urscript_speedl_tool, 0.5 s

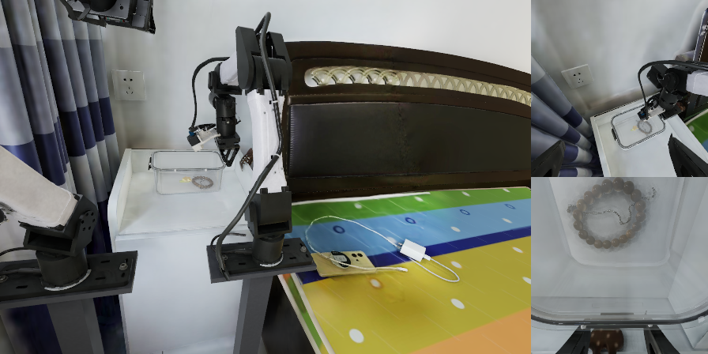R -74 350 798, 9 100 3, -33 0 94, 45. L -272 9 610, 6 43 90, 100 0 -6, 92. Camera 431, 6 44 89, 99 -14 0

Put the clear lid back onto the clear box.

speedl(in_tool([0.000, -0.004, 0.000, 0.00, 0.00, 0.00]), a=5) # right
rq_move(94) # right
speedl(in_tool([0.000, 0.000, 0.000, 0.00, 0.00, 0.00]), a=5) # left
rq_move(0) # left
